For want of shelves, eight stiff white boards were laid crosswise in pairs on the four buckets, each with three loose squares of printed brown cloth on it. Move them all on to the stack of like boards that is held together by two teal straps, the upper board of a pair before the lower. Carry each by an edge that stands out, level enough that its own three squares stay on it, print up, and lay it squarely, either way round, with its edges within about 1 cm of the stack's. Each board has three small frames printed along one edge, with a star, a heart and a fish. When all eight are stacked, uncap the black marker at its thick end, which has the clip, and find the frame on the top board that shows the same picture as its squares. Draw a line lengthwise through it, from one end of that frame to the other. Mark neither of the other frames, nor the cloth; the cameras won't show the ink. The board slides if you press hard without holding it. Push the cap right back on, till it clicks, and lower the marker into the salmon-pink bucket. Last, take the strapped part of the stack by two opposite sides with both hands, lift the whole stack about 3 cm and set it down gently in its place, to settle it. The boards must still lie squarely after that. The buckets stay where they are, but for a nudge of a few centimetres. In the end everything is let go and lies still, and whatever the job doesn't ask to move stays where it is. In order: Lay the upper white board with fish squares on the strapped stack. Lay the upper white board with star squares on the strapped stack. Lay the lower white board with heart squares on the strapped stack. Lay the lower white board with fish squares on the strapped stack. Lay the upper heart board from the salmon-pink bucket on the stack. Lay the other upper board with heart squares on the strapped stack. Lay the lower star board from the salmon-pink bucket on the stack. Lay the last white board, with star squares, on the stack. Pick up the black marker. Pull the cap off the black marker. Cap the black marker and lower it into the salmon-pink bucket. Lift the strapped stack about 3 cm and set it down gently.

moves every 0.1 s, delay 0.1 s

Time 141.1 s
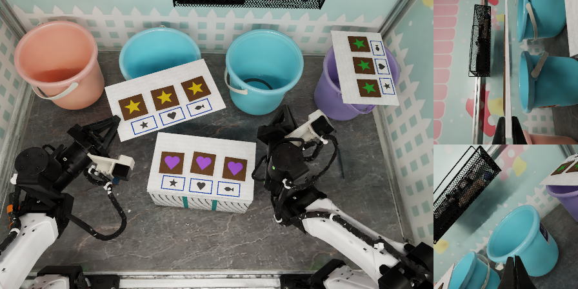C565 R552658349517503599571568486000 L454659336563499578500600501002

R526494504505498517500 L518502477502515501498
R534496505505498518500 L521502474502517502498
R527491503506499516500 L517501479502513501498
R525490501507498516500 L517501477502514501498
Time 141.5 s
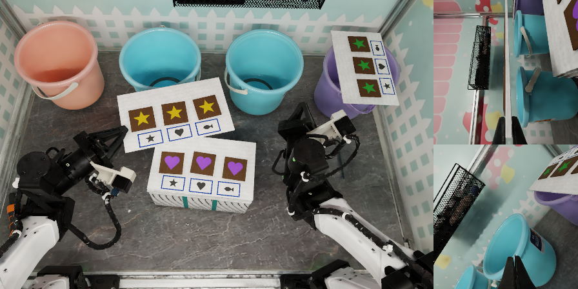C565 R561659352518504598562577485000 L458661332571499570500600501003

R526492502507497517500 L517502476501515501498
R534493502508498519500 L520503472501517501498
R526489501508499515500 L516501477501514501498
R521487500509498515500 L516501478501513501498
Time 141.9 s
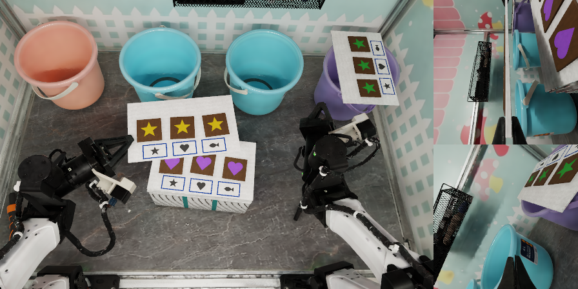C565 R575662354522506597549586483000 L462663326581499559500600501003

R523487500510498516500 L515501479500513501498
R533489500510499518500 L516503477500514501498
R539490499510500520500 L514503479499512501498
R536491500511499520500 L512503482499510501498
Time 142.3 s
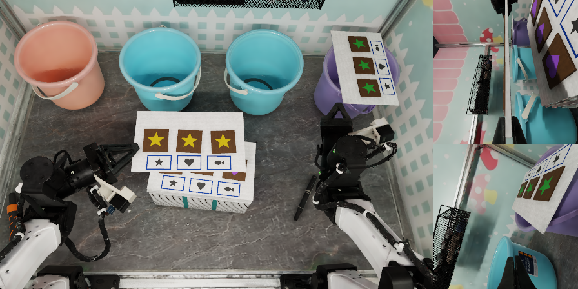C565 R585663354524506597537592485000 L465663322586499551500600501003

R531494500510498519500 L509502486499508501498
R516494501508496514500 L507502489499506501498
R512493500508496512500 L505502492499504501498
R512490500509497511500 L504502493499503501498
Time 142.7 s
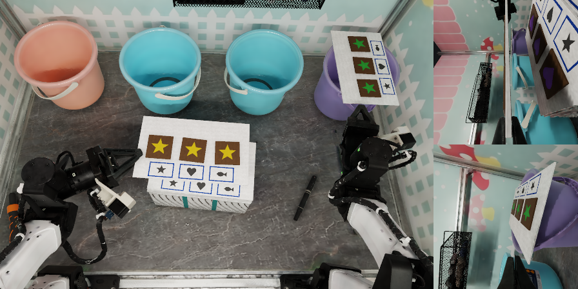C565 R599664354527506596518598489000 L467664318590499544500600502003

R515491499508498510500 L504502494
R515492499507499509500 L504502495
R510490499507498508500 L503502496
R506489500507498506500 L502503498
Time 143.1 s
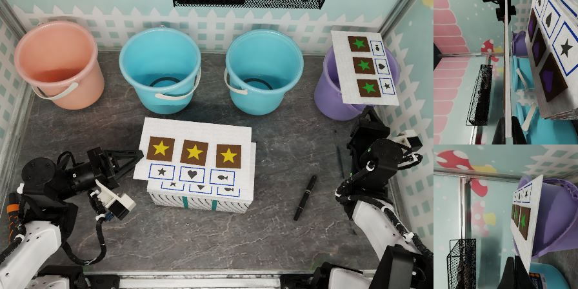C565 R605665354527506596508599491000 L468663317590499543500600502003

R505488500507498505500 L501502499
R505488500507499504500
R505488500506499503500
R506488500506499503500
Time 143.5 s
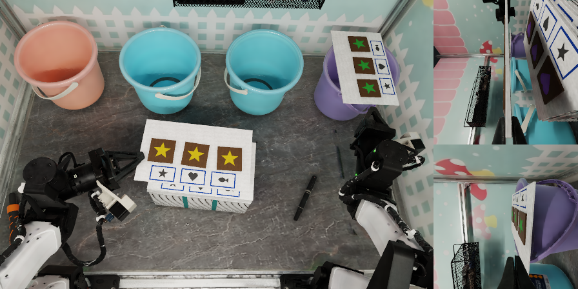C565 R607666354527506596502600493000 L468664317591500542499600501003

R506487500506499503500
R503486501506499501500
R500485501506499500500
R498484501506499499500
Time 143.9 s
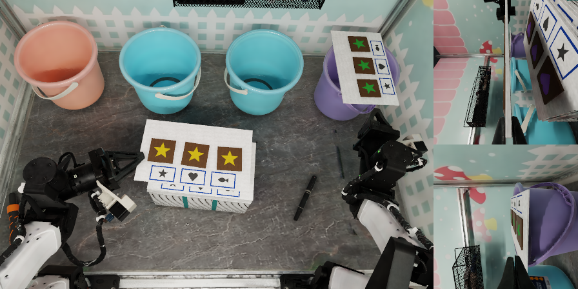C565 R610667353527507596498600493000 L468664317591500542499600500003

R498484501506499499500
R498484501505499499500
R498485501505499499500
R499486501505500499500
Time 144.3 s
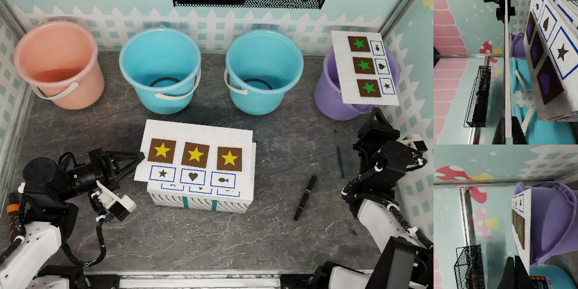C565 R610666353527506596498600495000 L468664317591500542499600500003

R499487501504500499500
R500489500503500499500
R500492500
R500492500
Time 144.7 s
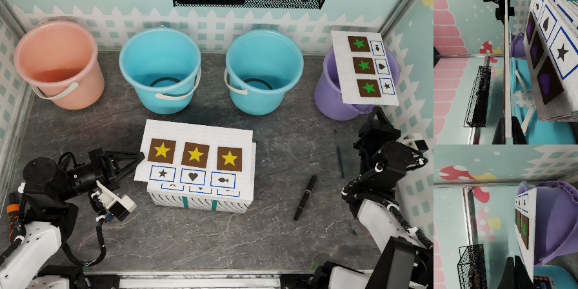C565 R610665354526504596498600497000 L468664317591500542499600500003

R500493500
R500495500
hold
hold
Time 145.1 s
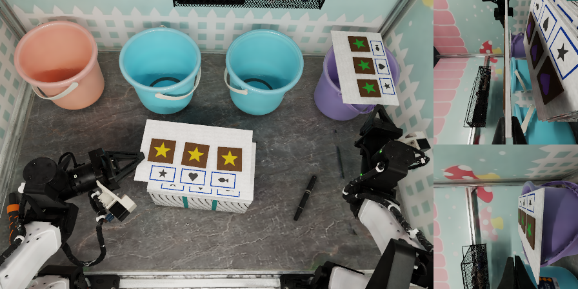C565 R610663354526502596499600499000 L468664317591500542499600500003

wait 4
L500512500
L500522500
L500523501
L500519502
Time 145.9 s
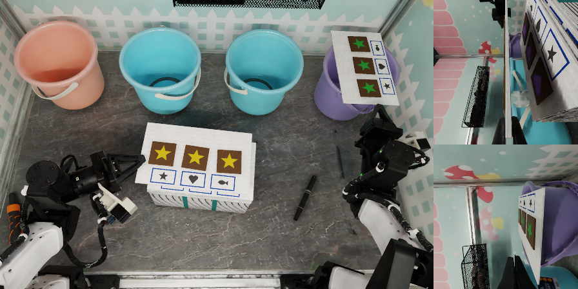C565 R610663354526502596499600499000 L468667316591500542499600500003

L500511502503501499498
L500512502
L500511501
L500507500
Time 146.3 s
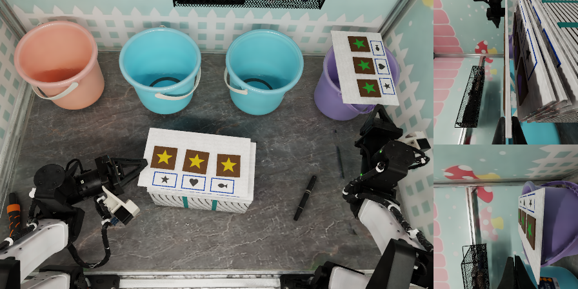C565 R610663354526502596499600499000 L469675317591501542500600499003

L500505500
L500507500
L500509500
L500509500
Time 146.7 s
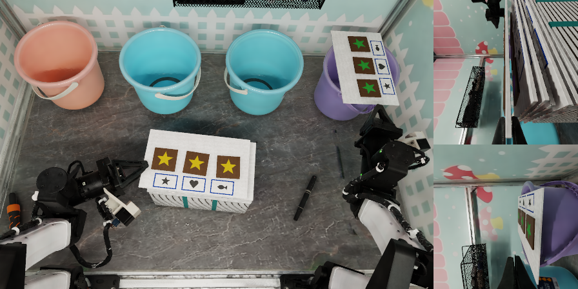C565 R610663354526502596499600498000 L469677316591500542500600501003

L500506501
L499503501
hold
hold
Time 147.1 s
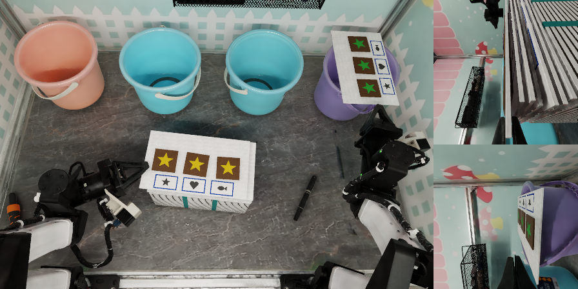C565 R610663354526502596499600498000 L469678316591500542500600502003

L500503500
L500503500
L500503500
L499502500
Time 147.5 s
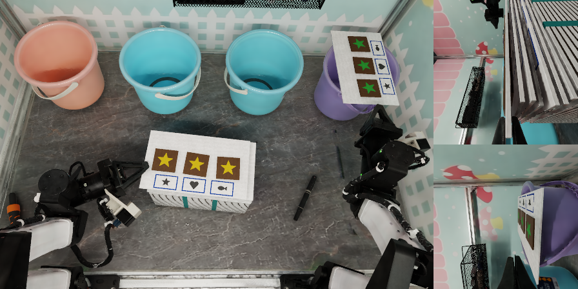C565 R610663354526502596499600498000 L469678316591499541500600502003

hold
hold
hold
hold
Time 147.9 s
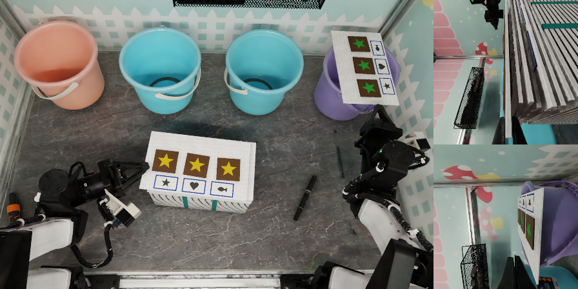C565 R610663354526502596499600498000 L469679316591499541500600501003

hold
R500504502501500500540 L500500501500500500518
R501508504501500500540 L500500501500500500518
R502518509501500500530 L493501501500499500514
R503525513501500500506 L488500501
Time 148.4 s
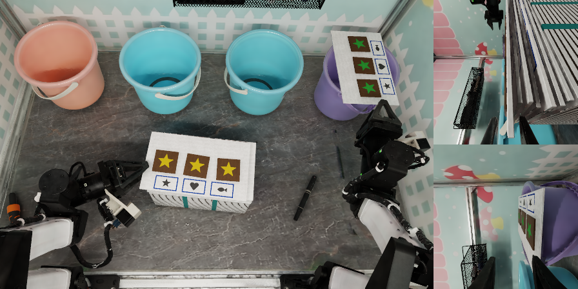C565 R610663354526501596499600499040 L469679316591500541500600500019

R502522510 L488500501
R501514510 L489500499
R501507510504500499500 L490500498
R501508512504500499500 L489500498
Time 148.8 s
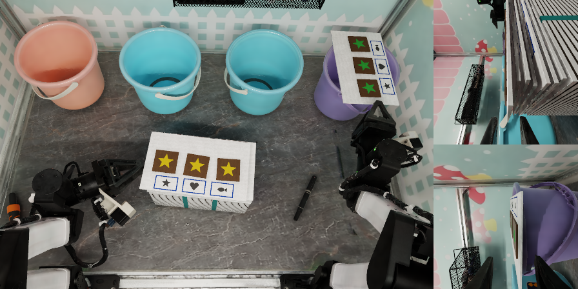C565 R611671358526503596499600497044 L465679317591499542500600501019

R500506510503500499500 L493500498
R500500510503500499500 L499500498
R500497509503500499500 L503500499500500501500
R501499511 L505500500
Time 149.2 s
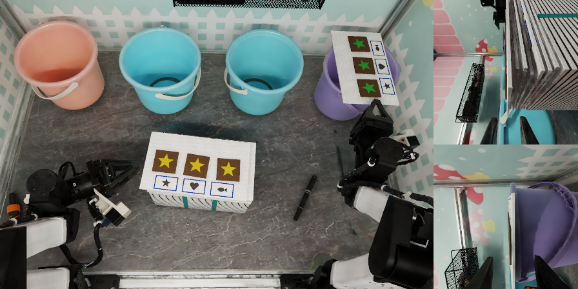C565 R612672361526502597499600499044 L463679317591499542500600500019

R501503510 L505500501
R500505507 L504499501
R499505507 L502499502
R500505507 L501499502
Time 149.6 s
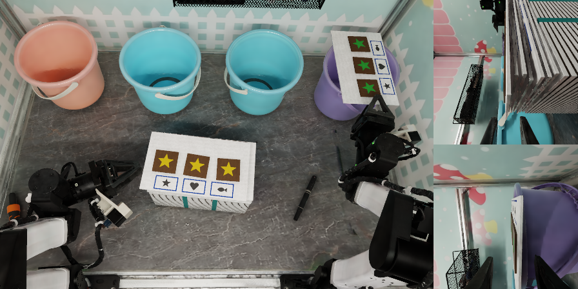C565 R613671363526500597500600500044 L464679316591500541500600499019

R499505507 L501498502
R499505504 L501498501
R498506502
R499506502
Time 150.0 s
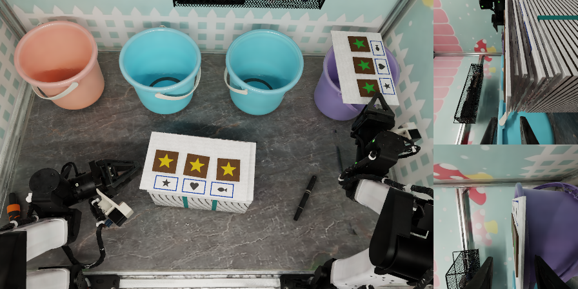C565 R613671364526500597500600500044 L464679317591500542500600500019

R499506502
R499506502
R499505502
R500502501
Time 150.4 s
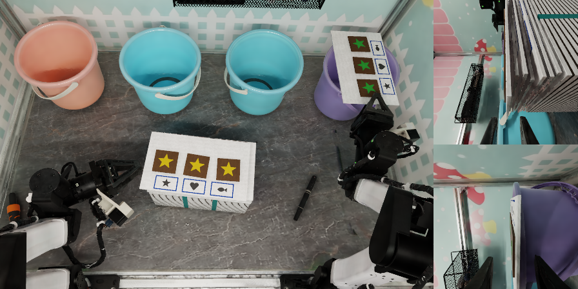C565 R612672365526501597500600500044 L464679317590500543499600500019

hold
hold
hold
hold
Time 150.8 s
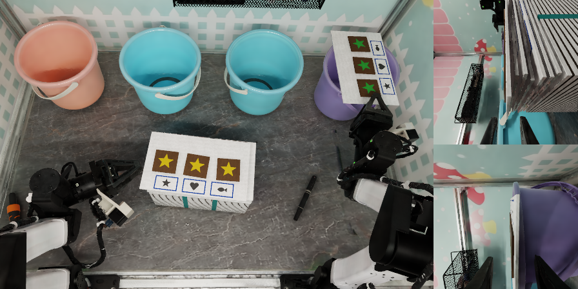C565 R612672365526500597500600500044 L464679317590500543499600500019

hold
hold
R500501500500500500460 L500500500500500499481
R500501500500500500460 L500500500500500499480
R500501500500500500476 L500500500500500499493
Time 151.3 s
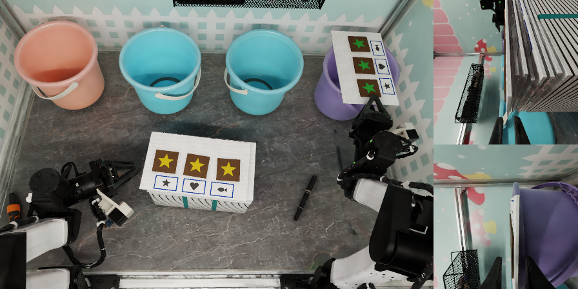C565 R612673365526500596500600500014 L464679317590500543499600501004

R500500499
hold
L500502500
L504502499
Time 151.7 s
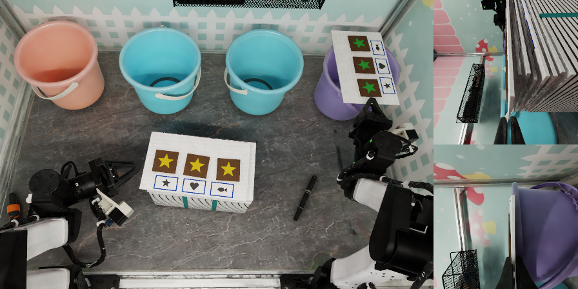C565 R613673365526500596500600500003 L464678317590499543500600501000

L508501499499501500500
L510501499
L509501500
L507501501
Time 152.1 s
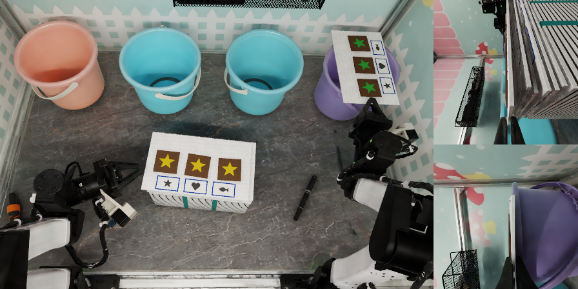C565 R613673365526500596500600500003 L467678316591499540500600501000

L505501502
L504501502
L505501501
L504501501
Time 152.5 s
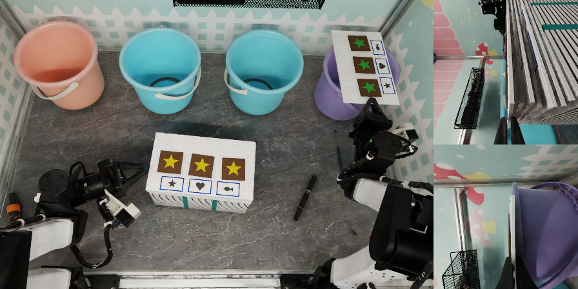C565 R613673365526500596500600500003 L469678316591499540500600501000

L501501501
L499501502
L499501501
hold
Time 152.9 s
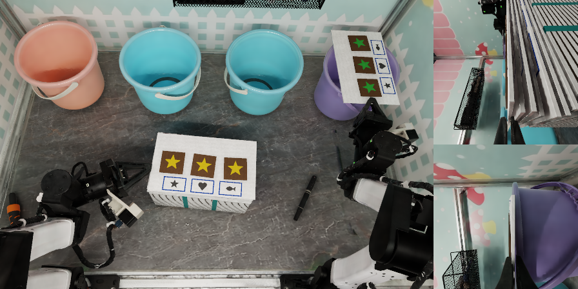C565 R613673365526500596500600500003 L470678316591499541500600501000

hold
hold
hold
hold
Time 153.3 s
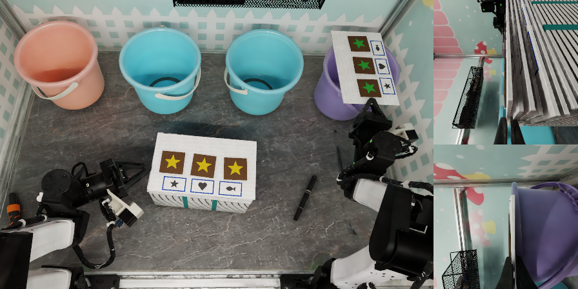C565 R612673365526500596500600500003 L470679316591500542500600500000

hold
hold
hold
R500493500 L496500501
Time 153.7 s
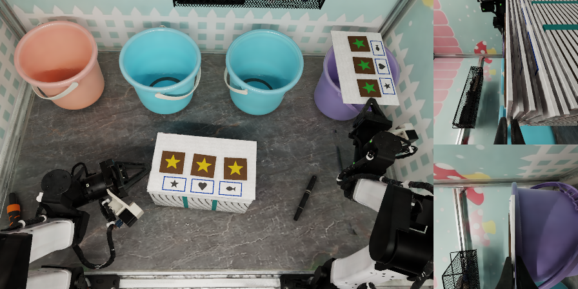C565 R612673365526500596500600500003 L470679316591500542500600500000

R499487500 L492500501
R498475500501499500499 L486492502
R497468501 L482485503500499500500
R489465501500494500499 L481476507501495500500
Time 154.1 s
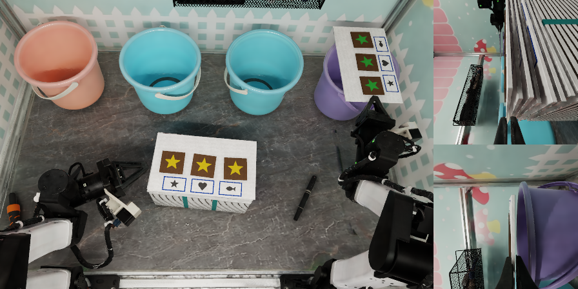C565 R612668364526498596500600502003 L467678317590500544500600500000

R481465500499490500499 L481471512500491500500
R468479497498483500499 L478477520498485500500
R458490496496478500499 L473486526496480500500
R465501499495481500499 L478496524495483500500
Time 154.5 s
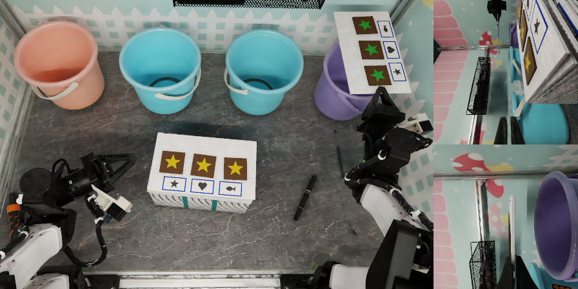C565 R607655361519493598502600507003 L462669319586498552500600504000

R461508496494480501499 L476497525496481500500
R457512492493478500499 L473493527498479500500
R461512492494480500499 L475489524500481500500
R458508490495478500499 L472486525501479500500
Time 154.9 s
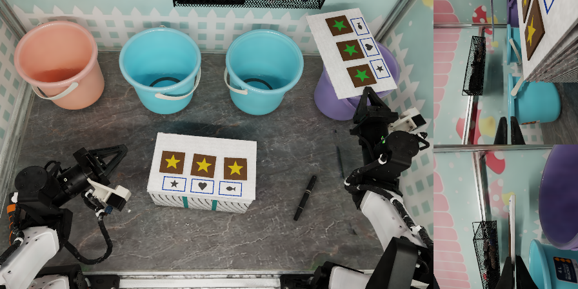C565 R597653359501494600501600506003 L455669325575501566499600499000

R456508488496477500499 L469486525501478500500
R461510489495480500499 L472487522501480500500
R459509486496479500499 L469485522501479500500
R457509484496477500499 L467484523501477500500
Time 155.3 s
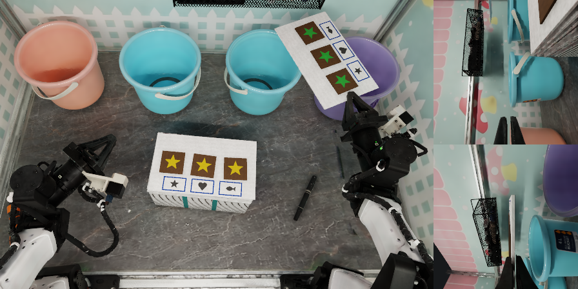C565 R586652355482494598501600506003 L448668330561502579499600498000

R463510486496480500499 L470484520502480500500
R460509483496478500499 L467483520502479501500
R458509481496477500499 L465484520502477501500
R463509482495480500499 L469483517502480501500
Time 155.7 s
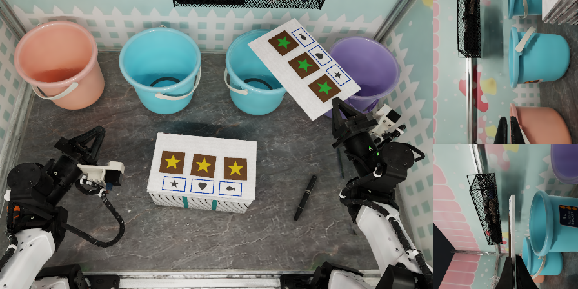C565 R577652351466494594501600506003 L442666334547503588499600497000

R462509480495479500499 L466481517503479500500
R461510478495478500499 L464480517503478500500
R466513481495480500499 L468481515503480500500
R464515478495479500499 L467481514503480500500
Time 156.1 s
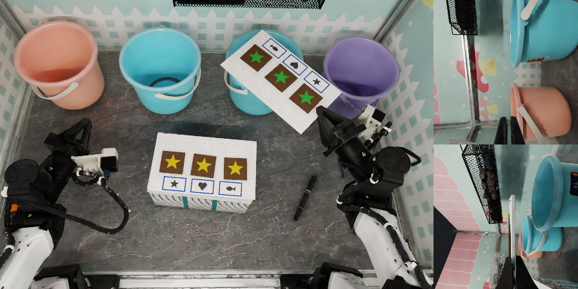C565 R565652344446495584501600507003 L433664339527504596499600496000

R463516475495478500499 L466482513503479500500
R467513477496480500499 L471482511503482500500
R466512475497479500499 L475483510503485500500
R466512473498478500499 L479485509503488500500
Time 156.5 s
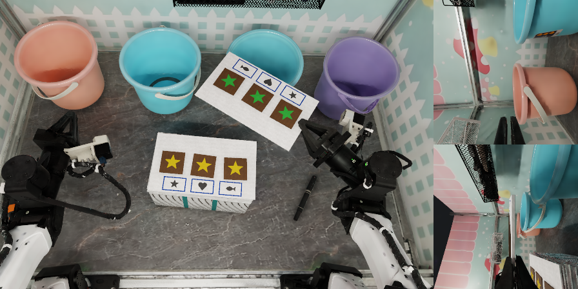C565 R556656337431497573501600504003 L424662341509504600498600496000

R470512476498480500499 L484487508503491500500
R470511474498480500499 L489488506503494500500
R472509475498481500499 L493487505503496500500
R473511475497481500499 L495487505503498500500
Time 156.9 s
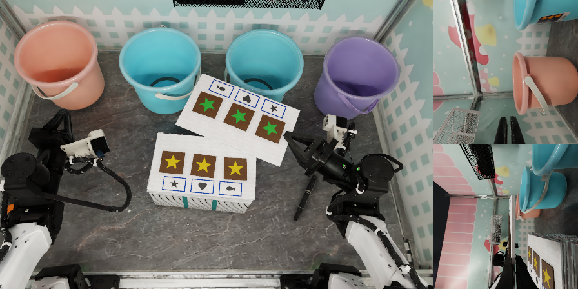C565 R547659329419498559500600504003 L421662342500505600498600495000

R481509481497486500499 L497486505504499500500
R484508484497488500499 L497485505504499500500
R486508486496489500499 L499488504503499500500
R486508486496489500499 L499491502
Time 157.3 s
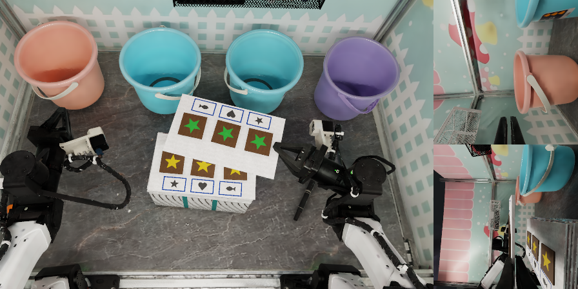C565 R542660324412498548500600504003 L420661343499505600498600495000

R488508488496491500499 L499495501
R489508490496492500499 L500498500
R491507492496493501499 L500498500
R492507492496494501499 L500498500
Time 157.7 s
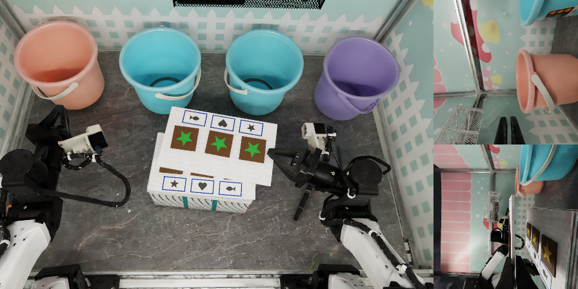C565 R538661321409499541500600504003 L419659344498503600498600497000

R492508493496494500499
R492509493495493500499
R494508495495494500499
R496508497495496500499
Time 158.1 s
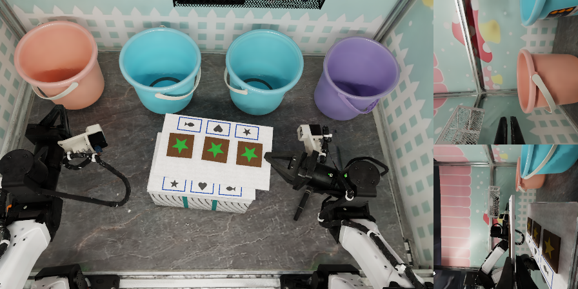C565 R536661318407498536500600504003 L419659344498503600498600497000

R497508499495497500499
R497507500495498500499
R497507500495498500499
R497507500495498500499
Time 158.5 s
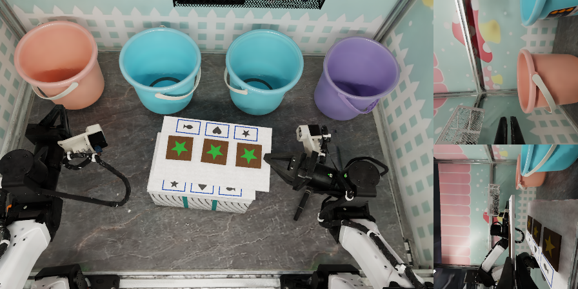C565 R536661317406499535500600504003 L419659344498503600498600497000

R498507500495498500499
R499506501496499500499
R499503501
hold
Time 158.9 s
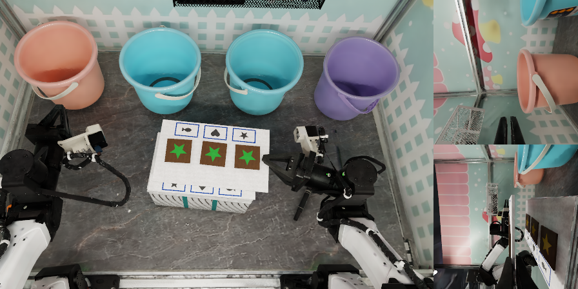C565 R535663317406500533500600501003 L419659344498503600498600497000

hold
hold
hold
hold
